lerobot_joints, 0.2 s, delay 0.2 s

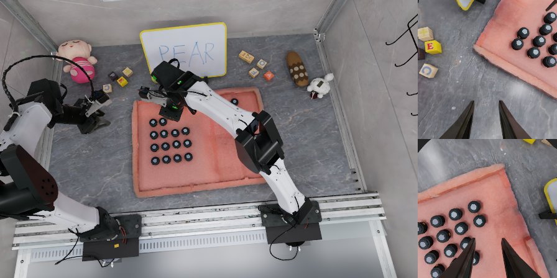R joints 42 136 121 -55 -12 -27, 379 91 75, 12 38 -92, 95 -32 -1, 44. L joints 15 104 74 -51 28 72, 367 318 79, 24 -43 -87, -86 -50 2, 42. Camera 26 -27 827, 30 -2 -95, -8 -100 0
{"right_j1.pos": 42.1, "right_j2.pos": 135.5, "right_j3.pos": 121.2, "right_j4.pos": -54.5, "right_j5.pos": -11.9, "right_j6.pos": -27.0, "right_grip.pos": 47, "left_j1.pos": 14.6, "left_j2.pos": 104.1, "left_j3.pos": 73.8, "left_j4.pos": -51.4, "left_j5.pos": 28.4, "left_j6.pos": 72.1, "left_grip.pos": 45}

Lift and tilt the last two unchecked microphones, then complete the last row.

{"right_j1.pos": 29.4, "right_j2.pos": 115.2, "right_j3.pos": 93.6, "right_j4.pos": -43.6, "right_j5.pos": -6.0, "right_j6.pos": -14.8, "right_grip.pos": 51, "left_j1.pos": 14.6, "left_j2.pos": 104.1, "left_j3.pos": 73.8, "left_j4.pos": -51.4, "left_j5.pos": 28.4, "left_j6.pos": 72.1, "left_grip.pos": 46}
